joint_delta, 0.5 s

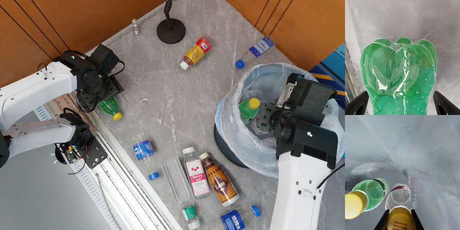R joints 30 126 124 -58 4 -5, 477 -39 166, 46 19 -87, 54 -84 10, 28. L joints 18 63 32 -56 -5 -69, 143 366 31, 2 10 -99, 100 -6 2, 89. Camera 148 -1 747, 18 23 -96, 77 -63 0

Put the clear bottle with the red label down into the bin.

R496503482502508500528 L504500491508499503494
